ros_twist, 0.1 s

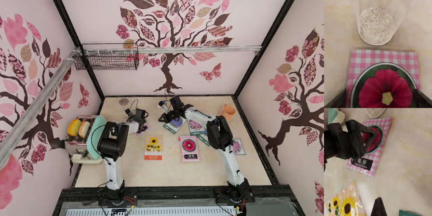R 445 83 76, 9 76 -64, 75 -47 -46, 0. L 468 268 23, 63 31 -72, 59 -79 17, 87. Camera -129 73 881, 65 -1 -76, -2 -100 -1

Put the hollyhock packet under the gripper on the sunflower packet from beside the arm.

right_twist: {linear: {x: 0.000, y: 0.000, z: 0.000}, angular: {x: 0.00, y: 0.00, z: 0.00}}
right_gripper: {position: 0.000}
left_twist: {linear: {x: 0.053, y: -0.087, z: 0.001}, angular: {x: 0.02, y: 0.01, z: -0.49}}
left_gripper: {position: 0.088}
